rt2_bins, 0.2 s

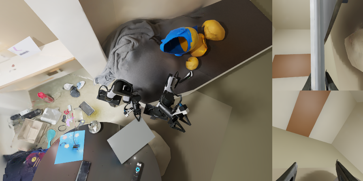R -129 -370 407, -49 -86 17, -74 51 45, 66. L -122 -91 36, -88 -46 -9, 7 7 -99, 20. Camera -290 -124 1223, 33 10 -94, 30 -95 0

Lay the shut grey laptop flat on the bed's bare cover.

0 128 128 128 128 128 128 68 128 128 122 127 124 128 255
